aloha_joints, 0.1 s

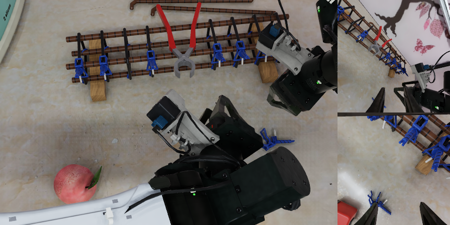R joints 8 97 71 -45 -14 -37, 369 -216 107, 29 27 -92, 72 -69 3, 64. L joints -73 106 79 -19 -62 -95, 272 -73 210, 94 -4 -33, 24 -61 76, 29. Camera 4 -2 710, 47 0 -88, -1 -100 -1
[-1.277, 1.842, 1.373, -0.326, -1.082, -1.659, 0.31, 0.131, 1.686, 1.234, -0.782, -0.237, -0.638, 0.68]

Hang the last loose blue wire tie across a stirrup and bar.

[-1.277, 1.842, 1.373, -0.326, -1.081, -1.659, 0.31, 0.094, 1.657, 1.182, -0.795, -0.340, -0.949, 0.68]
